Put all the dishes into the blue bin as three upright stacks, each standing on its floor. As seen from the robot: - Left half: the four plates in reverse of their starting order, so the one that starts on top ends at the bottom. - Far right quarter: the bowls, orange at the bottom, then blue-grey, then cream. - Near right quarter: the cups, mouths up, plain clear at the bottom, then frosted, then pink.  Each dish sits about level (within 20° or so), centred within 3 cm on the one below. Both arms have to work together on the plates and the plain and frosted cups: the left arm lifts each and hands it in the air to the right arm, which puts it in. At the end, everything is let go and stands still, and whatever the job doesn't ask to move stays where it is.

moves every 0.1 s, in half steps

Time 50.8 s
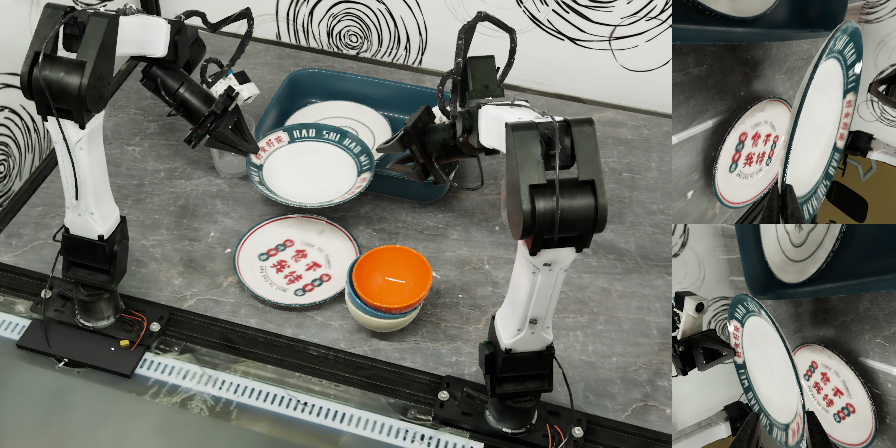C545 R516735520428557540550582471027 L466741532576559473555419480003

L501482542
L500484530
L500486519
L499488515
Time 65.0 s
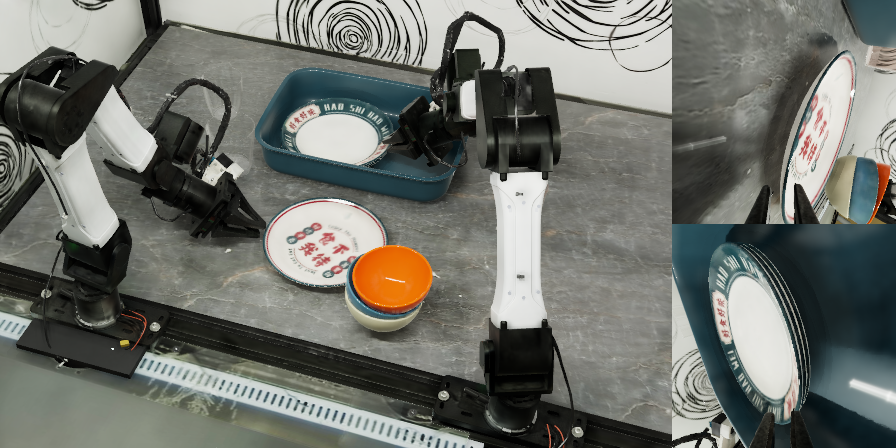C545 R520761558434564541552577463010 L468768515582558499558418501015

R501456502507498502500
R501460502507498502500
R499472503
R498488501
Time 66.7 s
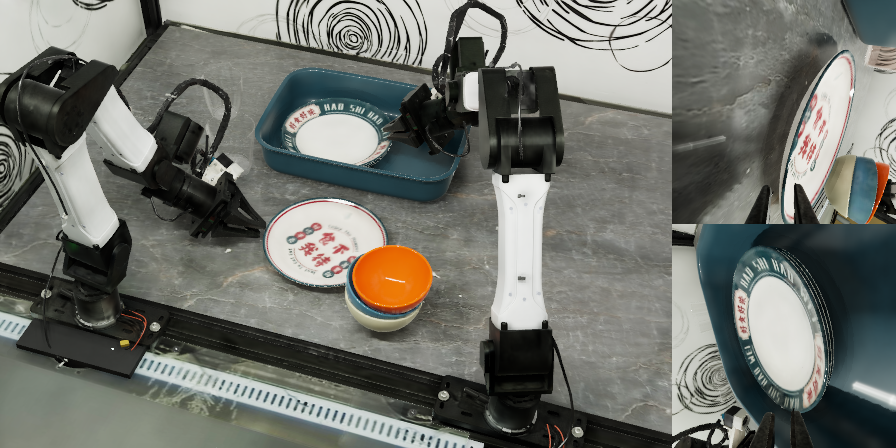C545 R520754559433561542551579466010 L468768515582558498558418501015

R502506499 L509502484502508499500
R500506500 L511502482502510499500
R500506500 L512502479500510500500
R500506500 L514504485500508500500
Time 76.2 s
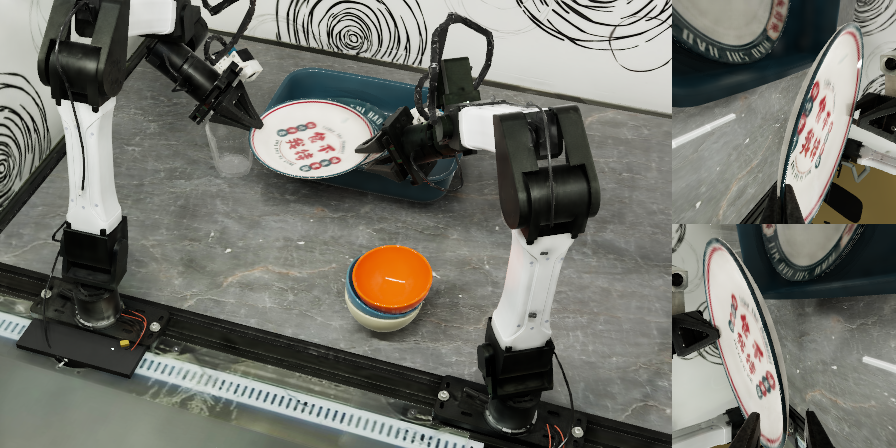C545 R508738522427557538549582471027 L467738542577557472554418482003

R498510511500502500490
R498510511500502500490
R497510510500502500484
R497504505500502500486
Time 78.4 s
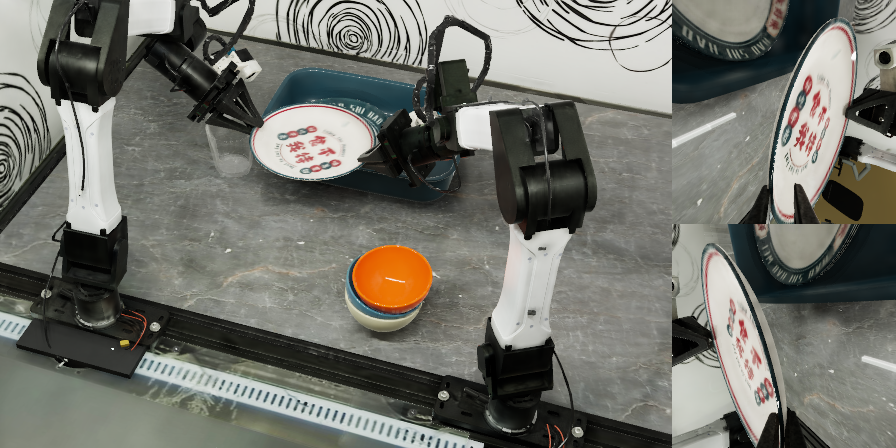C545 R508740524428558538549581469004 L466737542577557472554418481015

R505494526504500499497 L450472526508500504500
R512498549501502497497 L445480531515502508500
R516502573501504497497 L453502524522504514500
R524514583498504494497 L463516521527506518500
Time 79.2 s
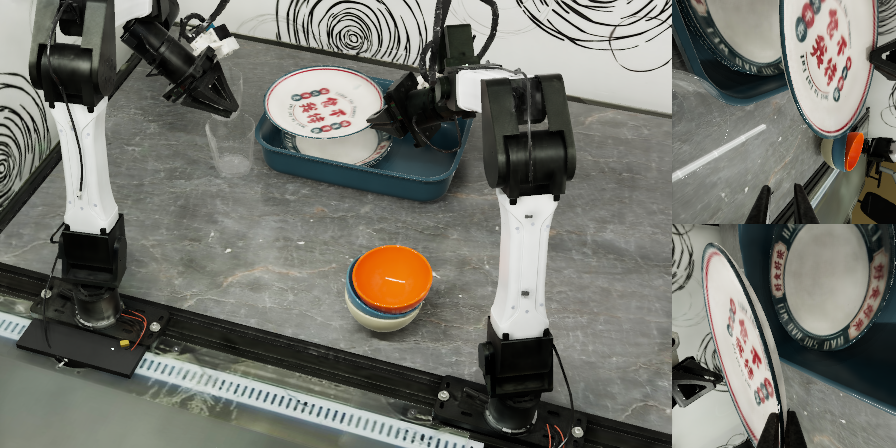C545 R513738547431558543549582469004 L456735549572568483559428463015

R524528572494502494497 L466522537545502521500
R526534569494502494497 L465524541546502523500
R523538562492502494497 L466522543545502521500
R518558547492500494497 L464522548550502523500
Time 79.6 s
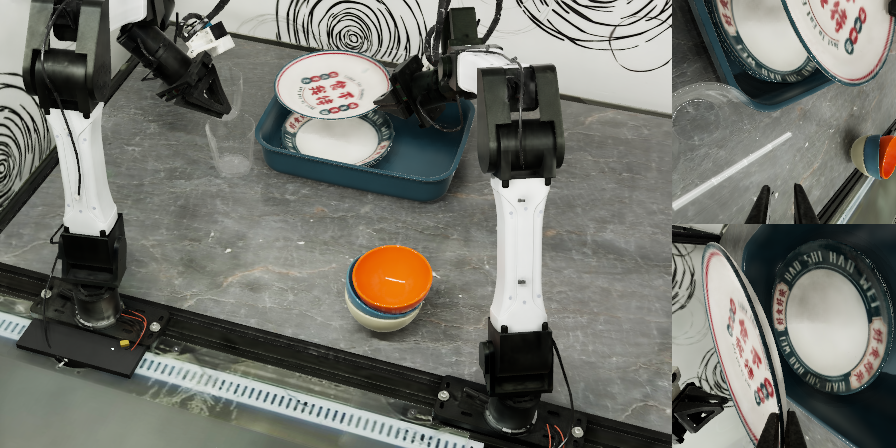C545 R516740560432559544549581468004 L453738551566575494563440451015

R514576529492500494497 L460522551555502524500
R510568509492500494497 L467516545547502520500
R504568501494500496497 L468510549546500518505
R504558499 L471510550544500519505
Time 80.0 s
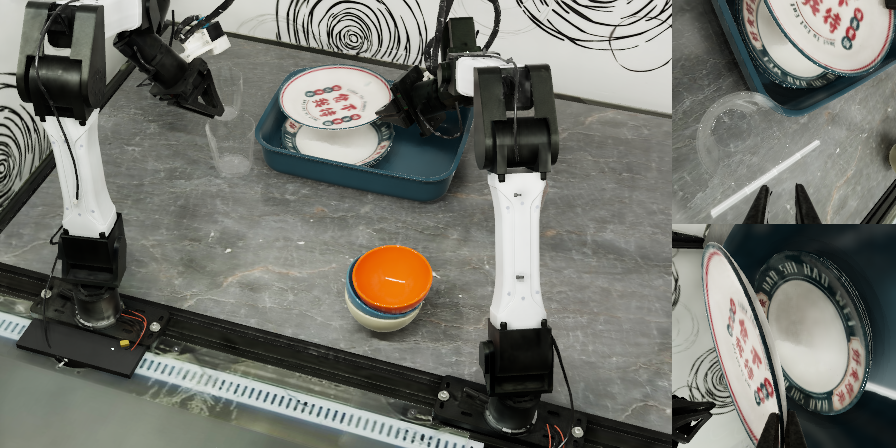C545 R517748563433561542550579465004 L449741554561579505565454440018

R503560497 L470512548542500518500
R502564493 L473506545539500516500
R502564493 L474504547539498514500
R504558492 L473502545539498514500
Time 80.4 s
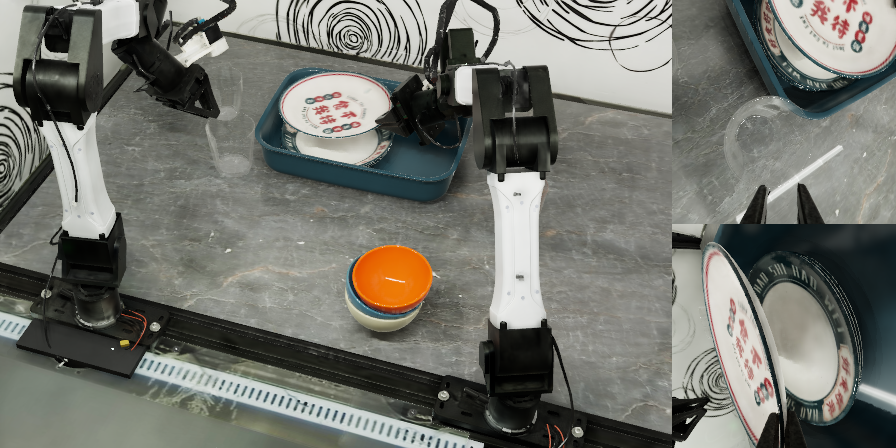C545 R517753563433560543550580466004 L447743557557581514566465434020

R504554492 L473502545537498515500
R504552492 L475500544537498515500
R502548493 L478498541534498512500
R504544492 L477496539534496512500
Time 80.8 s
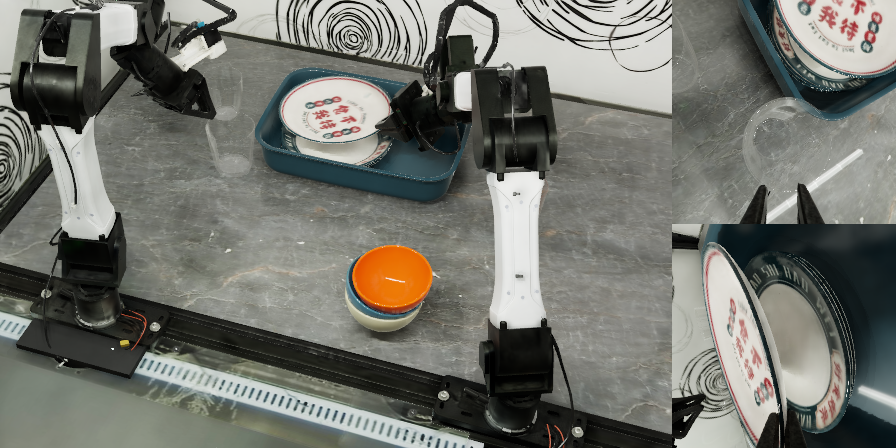C545 R517755563433560543550580466004 L445745559554582521566474430020

R503540490 L476496542534496512500
R503538490 L477494539531496511500
R503536490 L483490537526496508500
R505536490495500497497 L486488532522494507500
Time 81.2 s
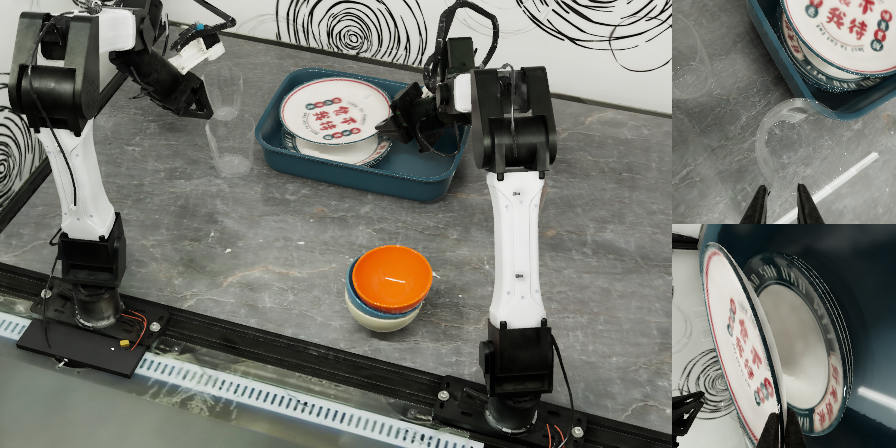C545 R517756563433560543550580466004 L444746561552581526566481428020

R503532490 L487488530519494506500
R502524493 L488488527516494505500
R501508497 L487490525516494505500
L491490522514496504500
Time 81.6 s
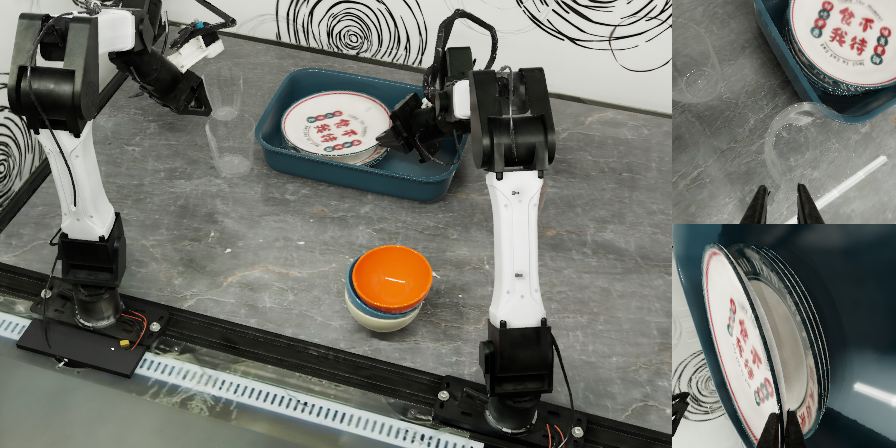C545 R517761561434562542551578464004 L443745562550581530567485428020

R501494502 L493492517511496502500
R498494501 L496494512506498500500
R498496501 L498498507
R500496500
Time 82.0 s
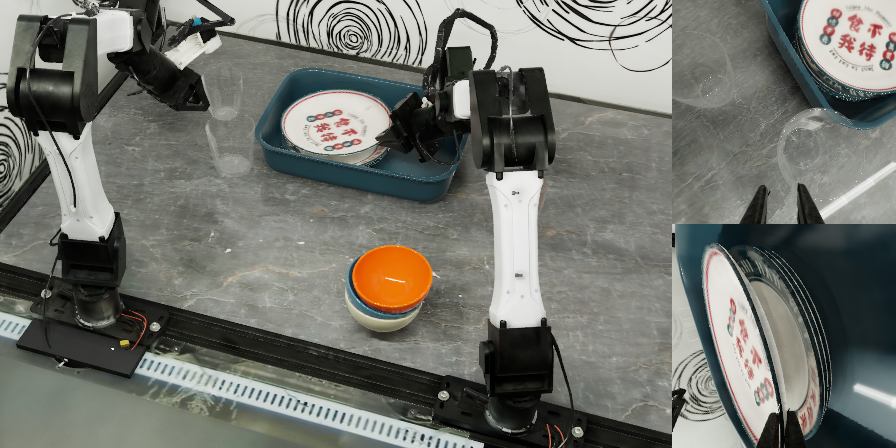C545 R517761561434562542551579465004 L442744564549580534568488428020

R500496500
R500496500
R500496500
R500496500
R500496500
R498504501
R500510500
R500518500
R499524498
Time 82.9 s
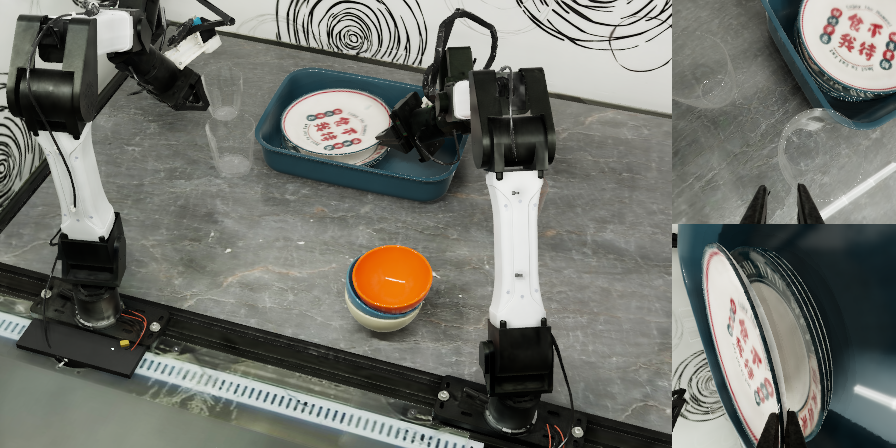C545 R517761562434561543551579466004 L442744564549580534569489428020

R499524498
R499522498
R499518498
R499516498
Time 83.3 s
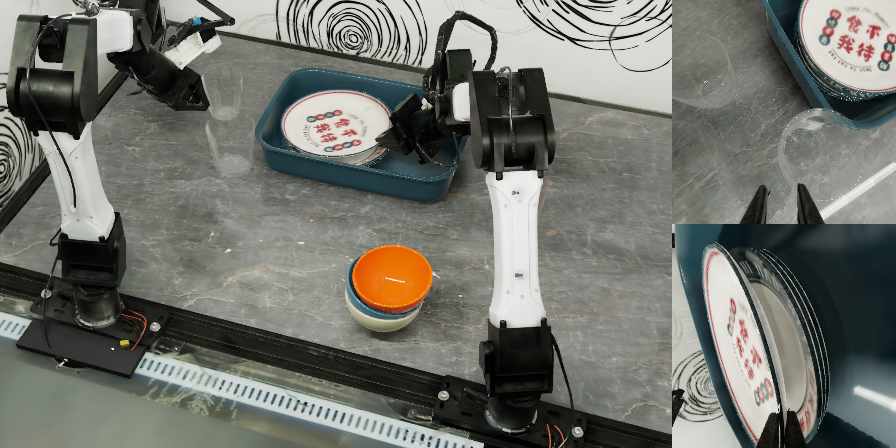C545 R517761562433561543551579466004 L442744564549580534569488428020

R499518498497500499514
R499516498497500499507
R501516496
R503516495
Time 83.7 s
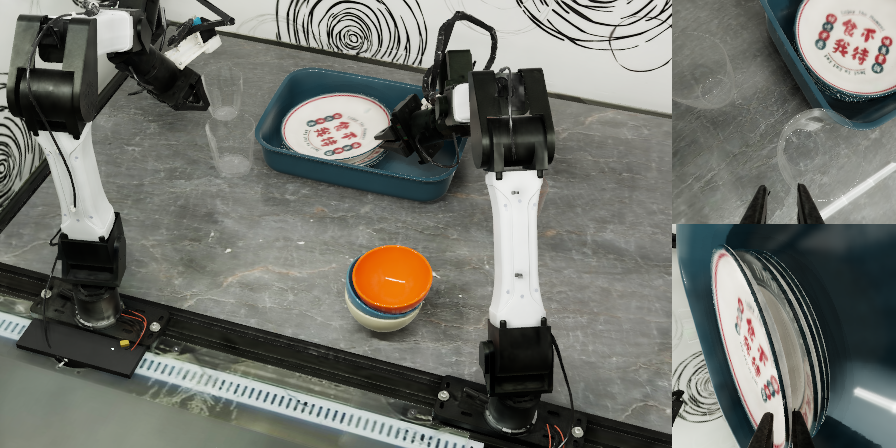C545 R517762562433561543551579466011 L442744564550580534568488428020

R503514495
R501510496
R501504496
R510494492
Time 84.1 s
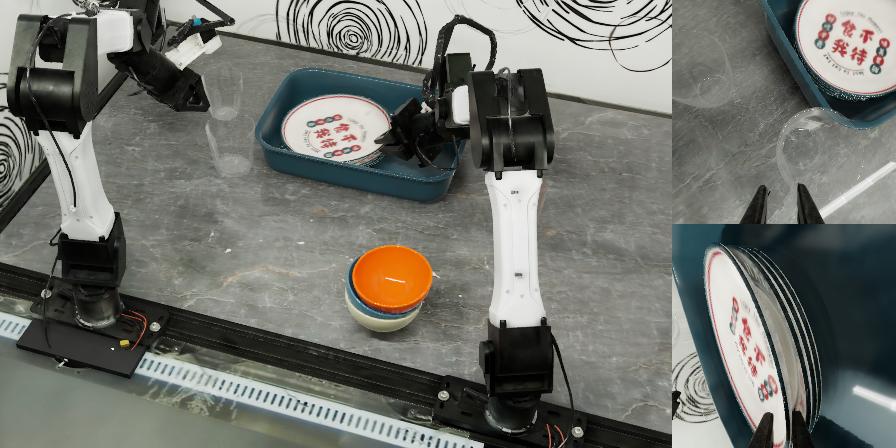C545 R517763562434561543551579466011 L442744564550580533568488428020

R519486487
R522472484
R524454483
R516430486
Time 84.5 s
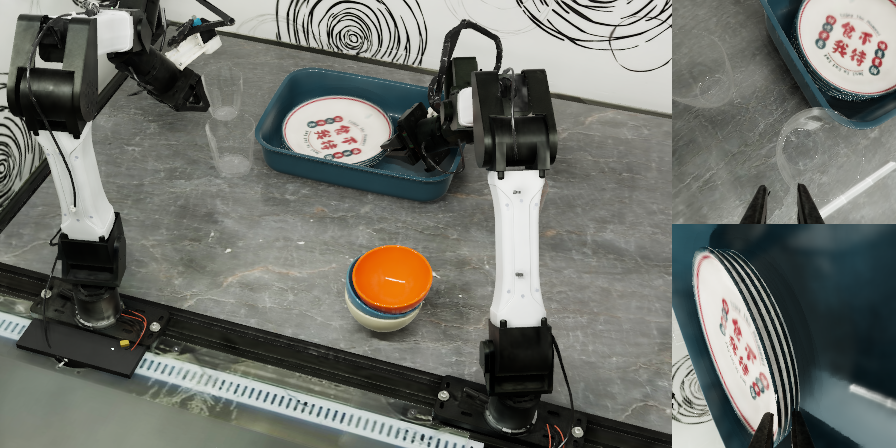C545 R520765560435563542552578464011 L442744564550580533568488428020

R507410489
R501386477
R499366466503498501500
R502378442498502494500
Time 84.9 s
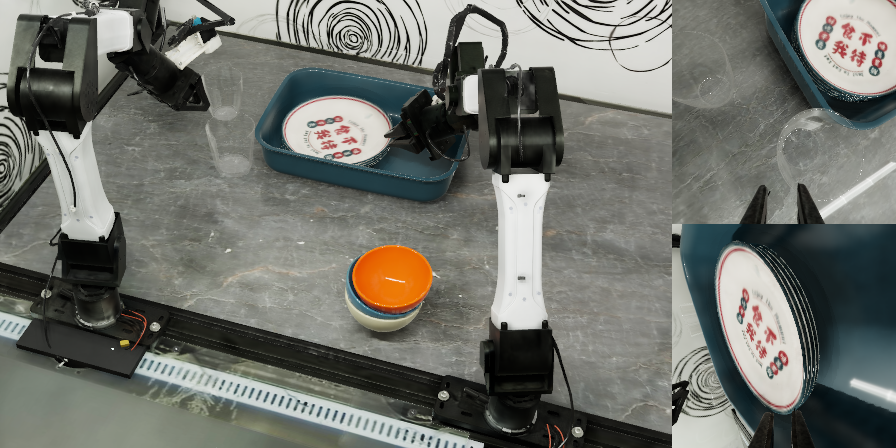C545 R521755557435563541552577463011 L442744564550580533568488428020

R502400423494504489500
R506432407488506483500
R506470424485506486500
R505486420482508485500
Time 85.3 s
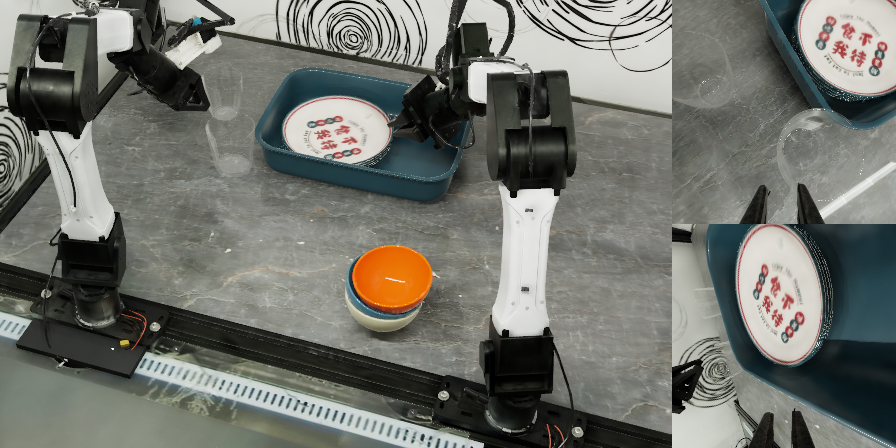C545 R522744547438567541555574461011 L442744564550580533568488428020

R509490415482508483500
R510482397481510481500
R507470426489508485500
R508470425491510486500
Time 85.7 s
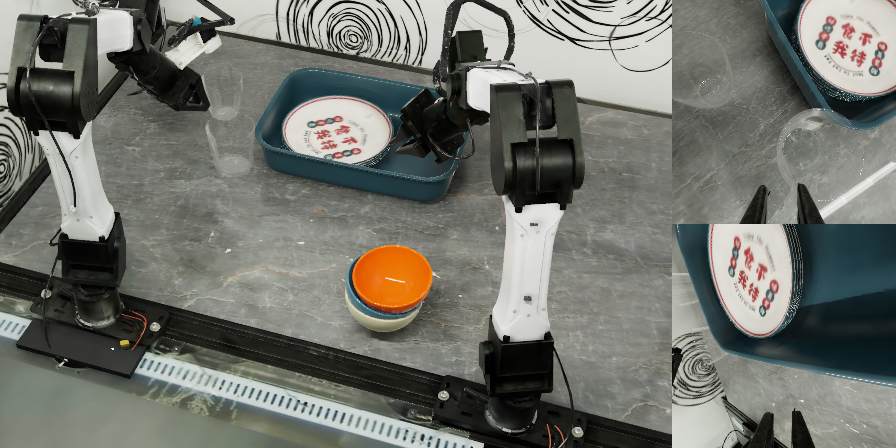C545 R522743536444574538559568456011 L442744564550580533568488428020

R510480418487512486500
R512488397481514481500
R510484423485512486500
R512482422487512486500
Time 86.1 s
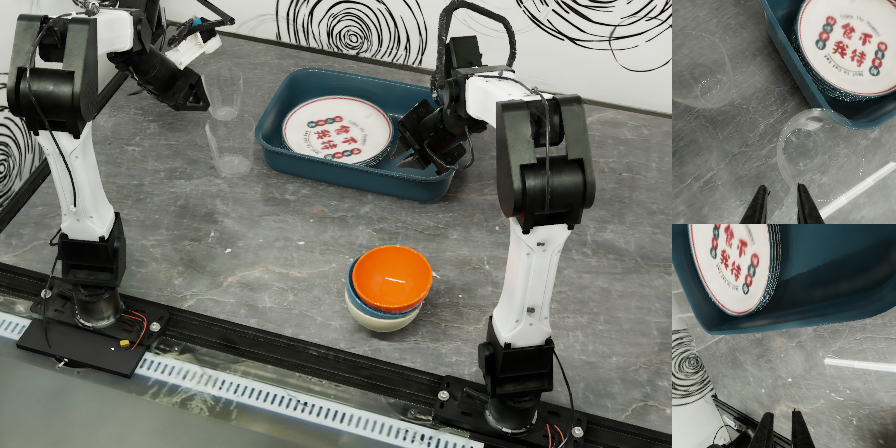C545 R522741524450579536562562452011 L442744564550580533568488428020

R516490416484512484500
R515496396481512481500
R512492418484512484500
R515492419484512484500
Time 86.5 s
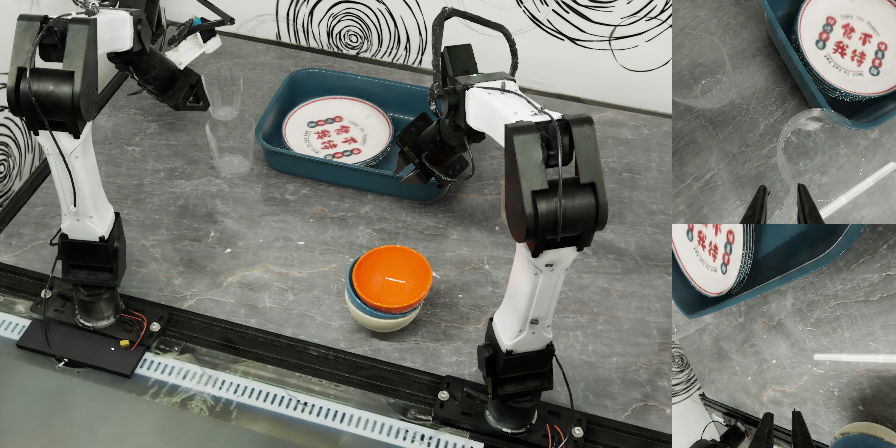C545 R523740513456583533565555448011 L442744564550580533568488428020

R517496414483514482500
R519502394480514479500
R518498416484512484500
R520498417484514484506
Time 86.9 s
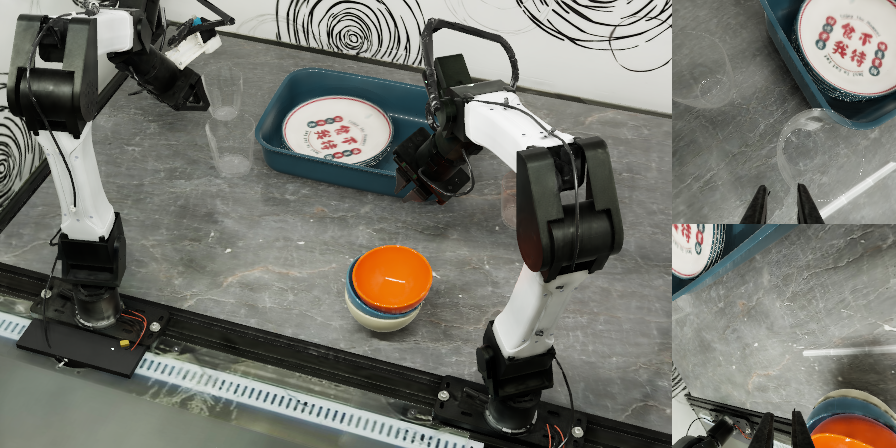C545 R523739502462587530567549444012 L442744564550580533568488428020

R523504412482516483506
R520508392478516480500
R520504415483514482500
R524504416483516482500
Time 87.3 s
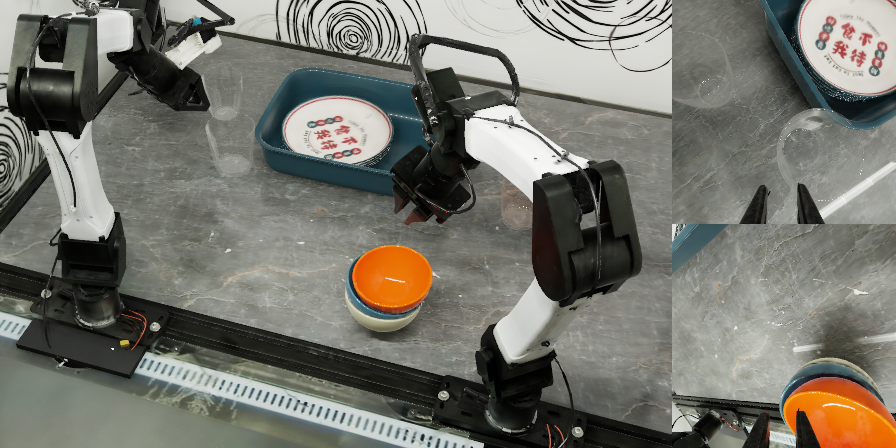C545 R523739490467591526568542440016 L442744564550580533568488428020

R527510411480516479500
R527512394480516477500
R527508417483516480500
R531508424485518482507
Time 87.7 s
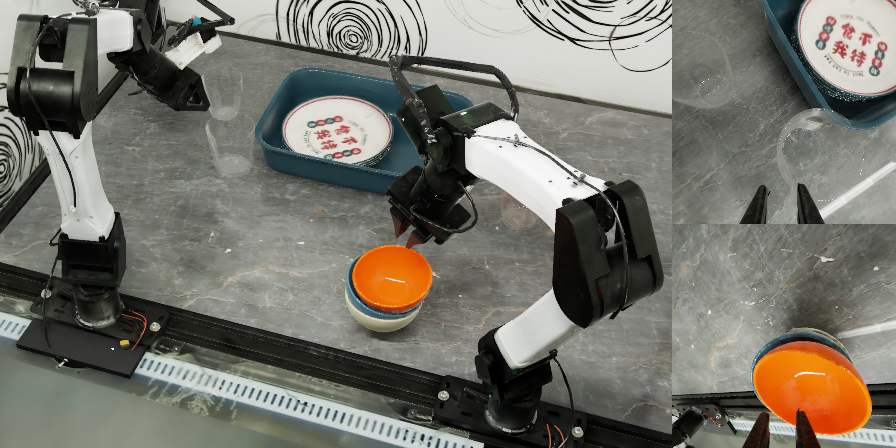C545 R523739479473594522569535436017 L442744564550580533568488428020

R531508430485518480507
R530510426485514480500
R530506433485514482500
R531508443488516483500
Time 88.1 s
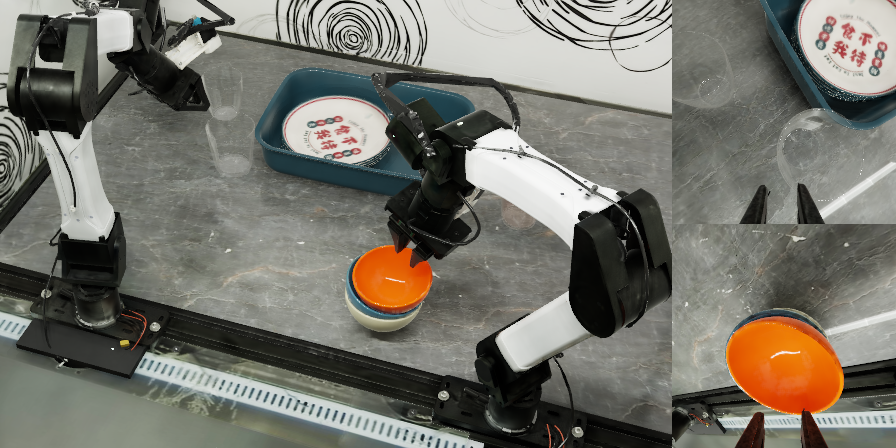C545 R523740471478596518569529433022 L442744564550580533568488428020

R531508454490514484500
R531506460490514484500
R530504464493512485500
R530504464493510485500
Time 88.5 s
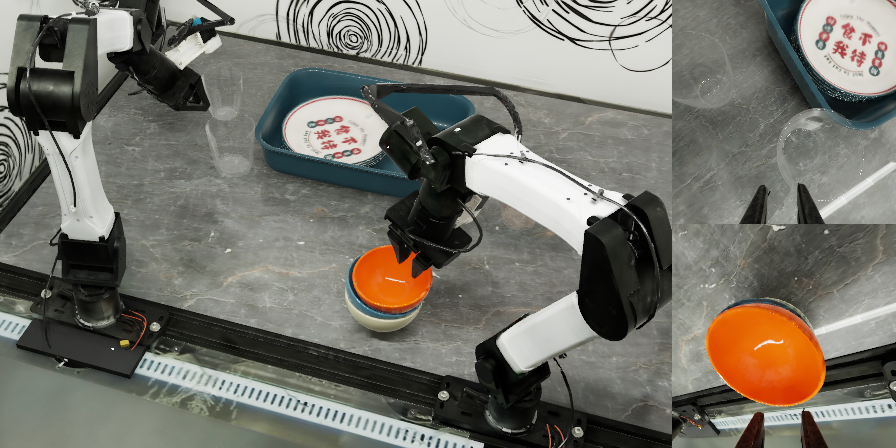C545 R523740467480597516568525431022 L442744564550580533568488428020

R530504464493510485500
R530504464493510485500
R529506467493510485500
R529506473496510487500
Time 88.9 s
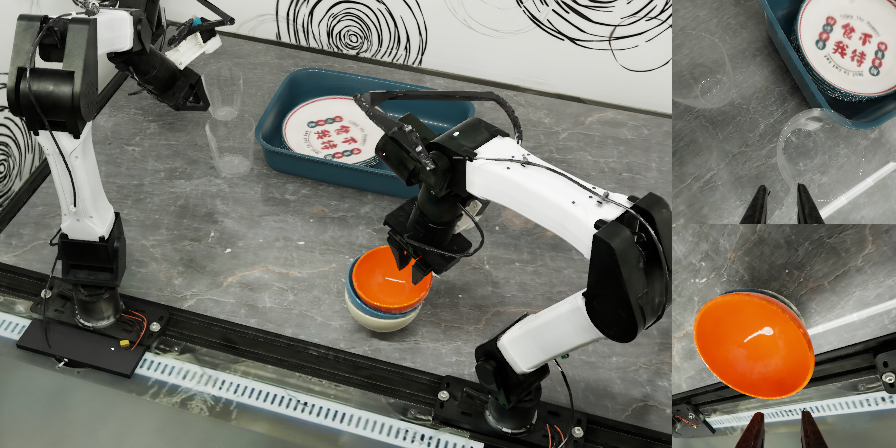C545 R523740464482597515568523430022 L442744564550580533568488428020

R529504480496510489500
R528504484496508489500
R529502486496506489500
R529502486496506489500
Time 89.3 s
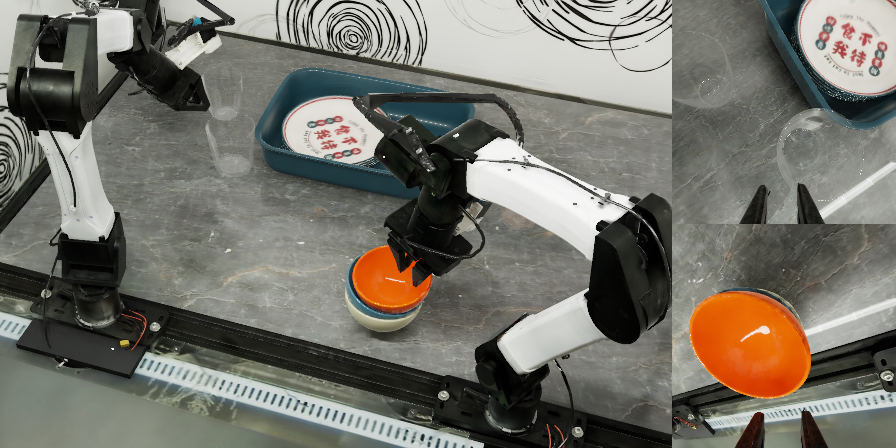C545 R524740463483597514567522429022 L442744564550580533568488428020

R527502487496506489500
R523502488497506491500
R516502492498504494500
R511502494
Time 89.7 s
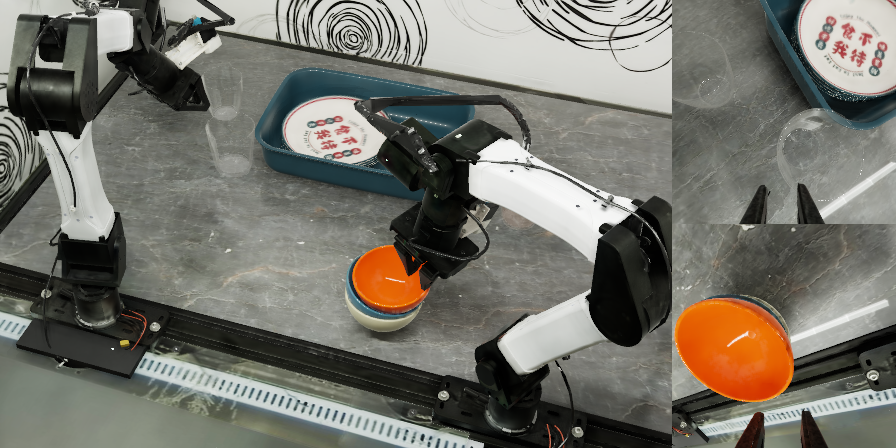C545 R527740462486598514566519428022 L442744564550580533568488428020

R505502496
R502502499
R498500501
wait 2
R500524506505500496500
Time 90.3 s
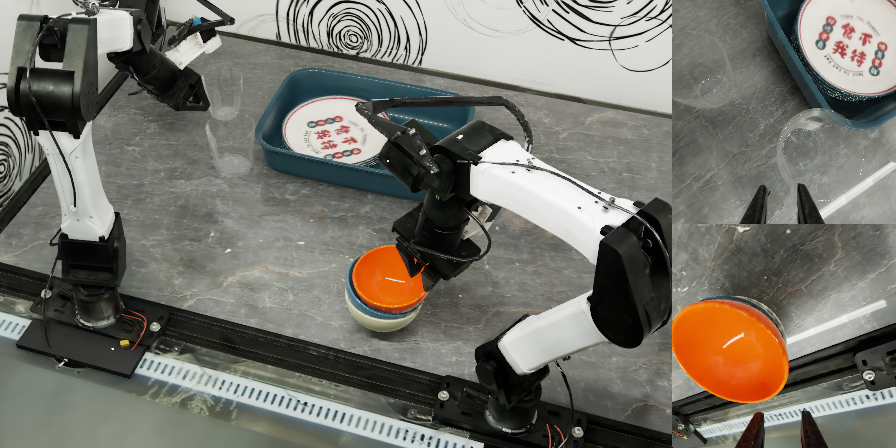C545 R527741461487598513566518427022 L442744564550580533568488428020

R503546509509500495500
R501556515511500494500
R494546519513500500500
R486532526514500504500
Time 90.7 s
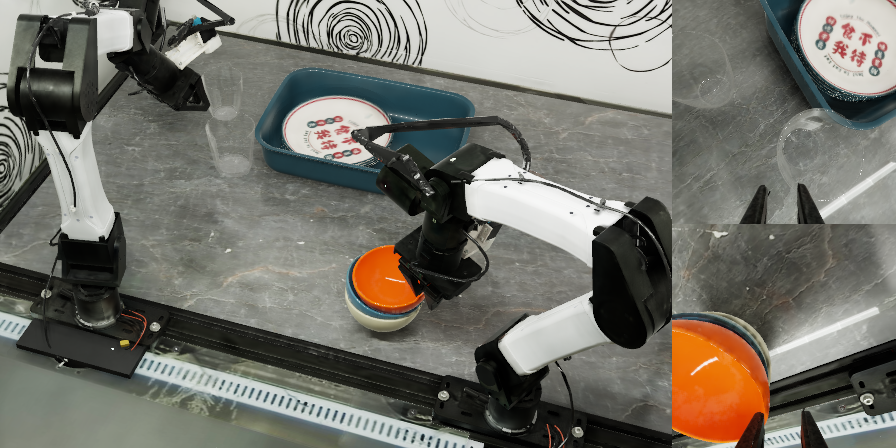C545 R529750461493599514567515427022 L442744564550580533568488428020

R483528525510500505500
R484516520508500506500
R486508515506500504500
R489502512
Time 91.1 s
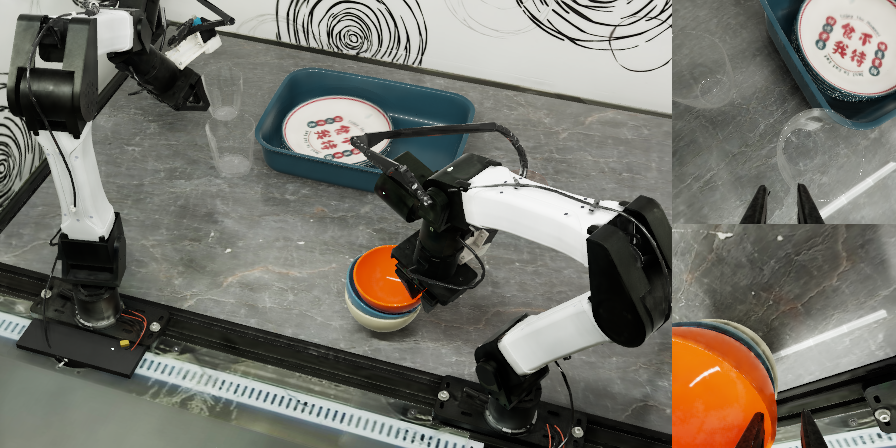C545 R528753463491598517567518428022 L442744564550580533568488428020

R492498509
R494500506503498501495
R496500506503498501495
R496500506503498501492
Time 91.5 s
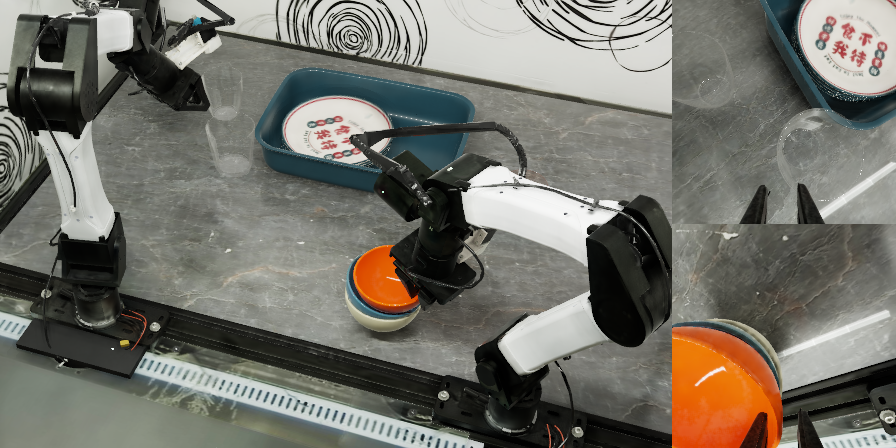C545 R528753463490598518566520428017 L442744564550580533568488428020

R497500503502500499492
R499500503502500499493
R500500500500500500495
R500500500500500500495
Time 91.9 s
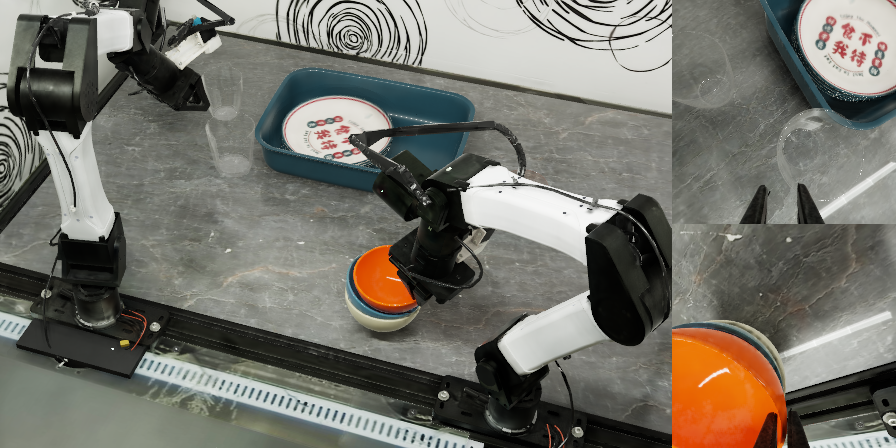C545 R528753464491598518566520428006 L442744564550580533568488428020

R499500498500500500495
R499500498500500500495
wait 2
R499484498500500500506
R499468498
R499422503
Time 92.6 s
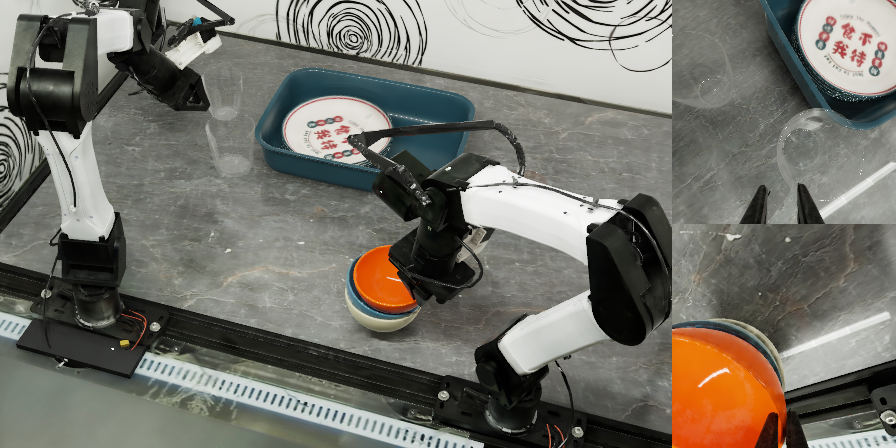C545 R528752463492598518567519428005 L442744564550580533568488428020

R497380510
R500392542503504503500
R509432563503510503500
R521474573498512501500
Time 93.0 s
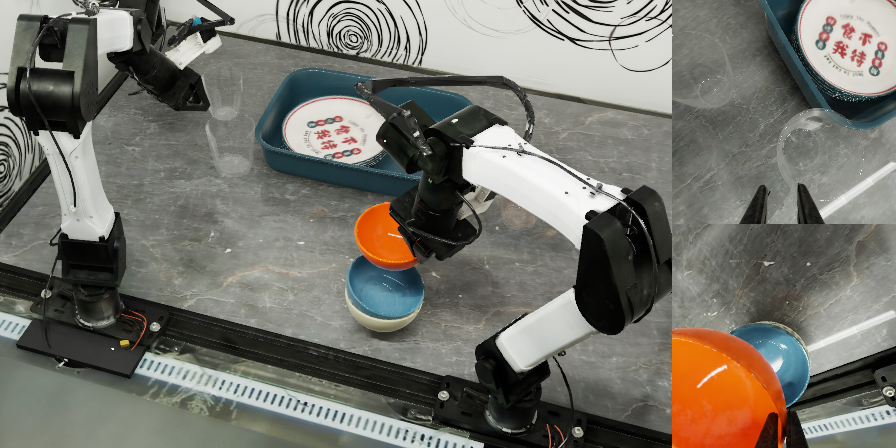C545 R528738471492598520562520424005 L442744564550580533568488428020

R511484551
R498478564504502507500
R495476578510502509500
R495478599512506511500
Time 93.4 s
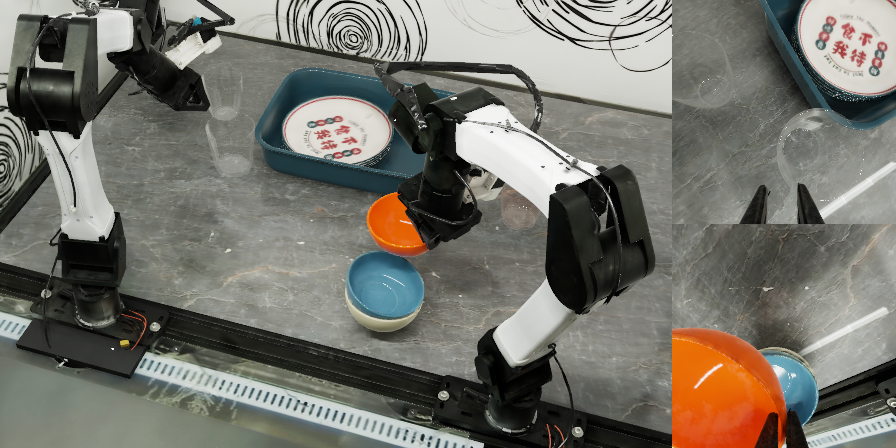C545 R532739479495599517557516420005 L442744564550580533568488428020

R495480586514504510500
R492478587515502512500
R494476593515504512500
R496476607515506512500
